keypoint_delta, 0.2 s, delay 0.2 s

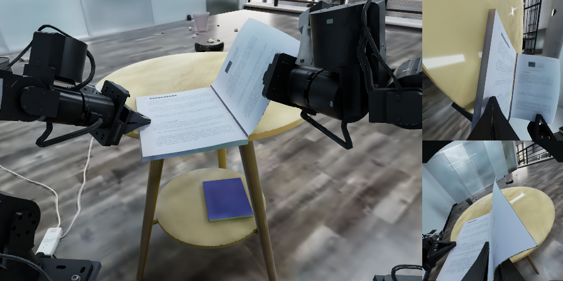R 101 178 489, -30 19 93, 90 38 21, 15. L -141 268 521, 58 50 64, 44 -85 27, 0. Camera 290, -2 52 85, 100 3 0

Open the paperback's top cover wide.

R540555506507487503476513490 L500504498499506496498505495
